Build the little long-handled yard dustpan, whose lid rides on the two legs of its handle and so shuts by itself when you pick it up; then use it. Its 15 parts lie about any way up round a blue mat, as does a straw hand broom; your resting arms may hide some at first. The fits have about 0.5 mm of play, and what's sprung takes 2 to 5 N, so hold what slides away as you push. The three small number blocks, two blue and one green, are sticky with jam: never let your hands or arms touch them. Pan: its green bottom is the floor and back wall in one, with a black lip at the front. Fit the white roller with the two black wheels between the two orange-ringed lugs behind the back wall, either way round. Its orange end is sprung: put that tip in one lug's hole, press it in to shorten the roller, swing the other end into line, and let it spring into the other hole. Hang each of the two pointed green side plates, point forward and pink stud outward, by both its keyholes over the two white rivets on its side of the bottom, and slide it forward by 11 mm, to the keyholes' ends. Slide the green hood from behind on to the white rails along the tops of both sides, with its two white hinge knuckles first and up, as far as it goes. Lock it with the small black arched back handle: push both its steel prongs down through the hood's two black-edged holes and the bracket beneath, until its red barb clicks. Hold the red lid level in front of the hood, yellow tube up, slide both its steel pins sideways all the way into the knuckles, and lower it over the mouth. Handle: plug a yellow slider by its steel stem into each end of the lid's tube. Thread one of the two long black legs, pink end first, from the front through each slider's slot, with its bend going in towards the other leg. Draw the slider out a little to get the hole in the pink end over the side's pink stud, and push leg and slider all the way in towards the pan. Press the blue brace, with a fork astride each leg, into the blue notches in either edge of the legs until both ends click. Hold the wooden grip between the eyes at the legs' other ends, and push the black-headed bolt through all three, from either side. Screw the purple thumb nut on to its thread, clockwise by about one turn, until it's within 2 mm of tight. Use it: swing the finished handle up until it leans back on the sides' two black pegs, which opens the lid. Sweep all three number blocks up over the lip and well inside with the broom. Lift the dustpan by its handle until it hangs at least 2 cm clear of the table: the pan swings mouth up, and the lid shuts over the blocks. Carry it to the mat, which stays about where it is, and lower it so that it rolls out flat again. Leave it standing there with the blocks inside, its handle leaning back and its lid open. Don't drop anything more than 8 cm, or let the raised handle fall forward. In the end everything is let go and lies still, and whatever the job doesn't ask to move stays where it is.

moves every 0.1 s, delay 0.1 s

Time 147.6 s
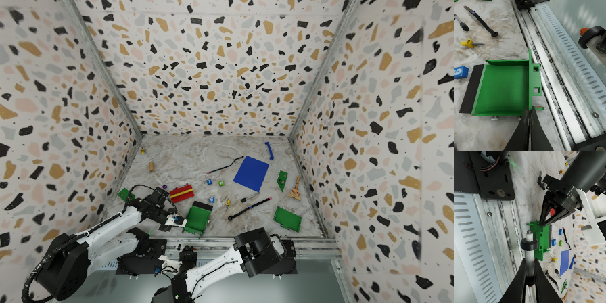C550 R462701276475566571517431570012 L459711305572566481473501404004

R488525513
R489521509
R491518508
R493517509
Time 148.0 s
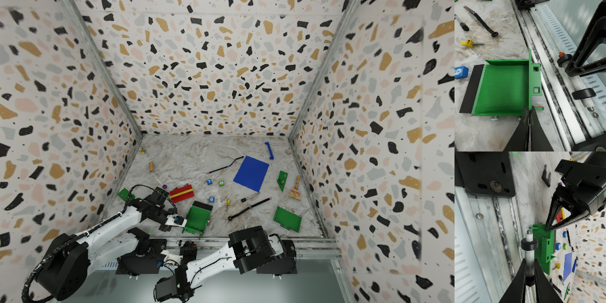C550 R460709282475566571517431570012 L459711305572566481473501404004

R494516509
R495514508
R496511505500499500490
R496511505
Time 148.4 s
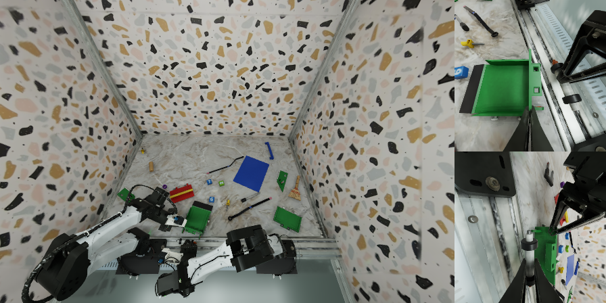C550 R459713284475566571517431570012 L459711305572566481473501404004

R496511506
R497512508
R498510508
R497508506
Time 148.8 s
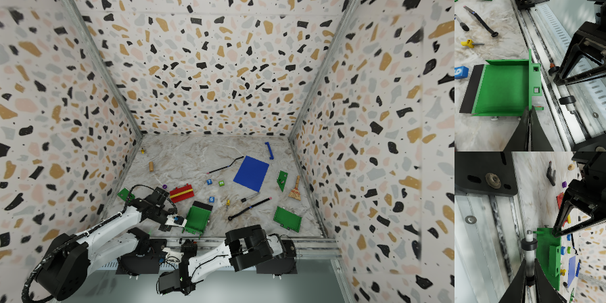C550 R459715285474566571517431570012 L459711305572566481473501404004

R497505504
R497504504
R498504504
R498504504
